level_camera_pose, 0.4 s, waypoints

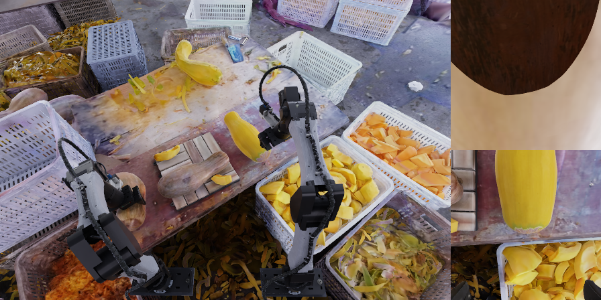R 154 696 517, -17 93 32, 86 -2 52, 91. L -351 788 291, 22 98 -2, 85 -18 49, 92. Camera 927, -2 83 56, 100 3 0
R538674379483593532586498552091 L412697323522598498585482549092

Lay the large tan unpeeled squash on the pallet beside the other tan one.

R538674379483593532586498552090 L412689327521597511587477543055
